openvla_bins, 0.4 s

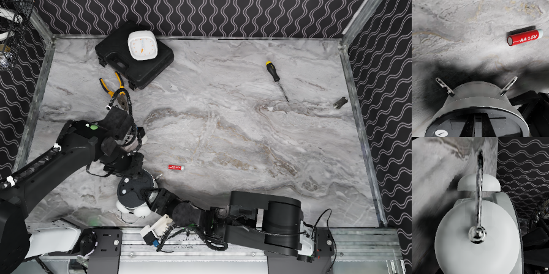R -167 172 791, -85 -30 43, -27 -45 -85, 53. L -198 108 792, 29 47 83, 92 9 -37, 9. Camera 852, 1 -37 -93

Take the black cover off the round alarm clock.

127 128 127 129 125 127 36 124 121 116 129 128 128 0
